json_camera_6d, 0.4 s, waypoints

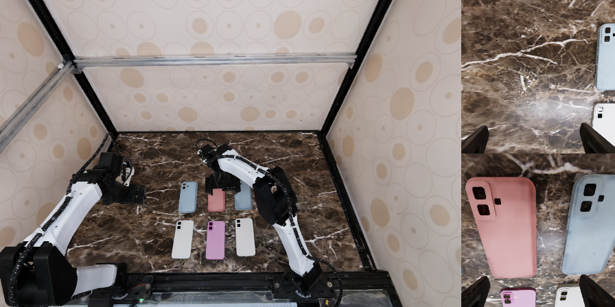R -29 161 927, 4 64 77, 100 -4 -1, 94. L -369 167 822, 0 39 92, 100 -1 0, 94. Camera 885, 0 -64 -77
{"right": {"position": [-0.029, 0.161, 0.927], "rotation": [-0.023, -0.771, 0.636, 0.999, -0.042, -0.014], "gripper": 0.094}, "left": {"position": [-0.369, 0.167, 0.822], "rotation": [-0.012, -0.919, 0.393, 1.000, -0.012, 0.003], "gripper": 0.094}}

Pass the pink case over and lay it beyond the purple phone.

{"right": {"position": [0.127, 0.153, 0.864], "rotation": [-0.022, -0.876, 0.482, 1.000, -0.019, 0.011], "gripper": 0.095}, "left": {"position": [-0.369, 0.167, 0.822], "rotation": [-0.013, -0.919, 0.393, 1.000, -0.013, 0.003], "gripper": 0.095}}
